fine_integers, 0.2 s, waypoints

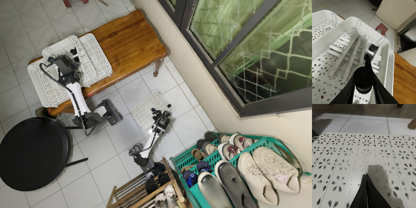R 317 44 72, -9 81 -58, 100 8 -3, 0. L 47 561 613, 0 81 -59, 89 27 37, 33. Camera 236 -124 1402, 12 16 -98, 79 -62 0
31710,4361,7208,-15717,-16789,-7780,0,4660,56078,61319,-12789,-20839,-10573,3337

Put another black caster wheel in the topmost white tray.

30611,3151,4697,-16592,-17101,-7042,0,1557,56996,60010,-12227,-20578,-9577,0
